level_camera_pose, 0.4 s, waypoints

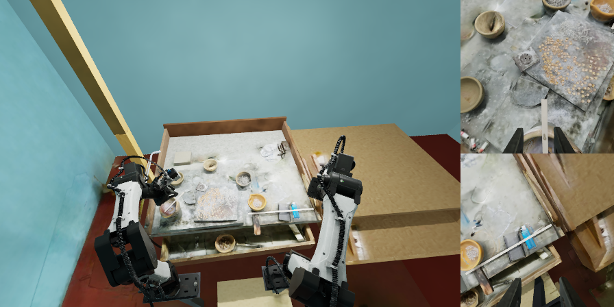R 325 611 364, 21 87 45, 91 0 -42, 36. L -254 698 425, 52 75 41, 59 3 -80, 28. Camera 878, -1 73 68, 100 1 0
R581653341521587545591500458036 L436675356552575541559503420028

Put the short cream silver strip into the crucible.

L437666354553575539559500420028
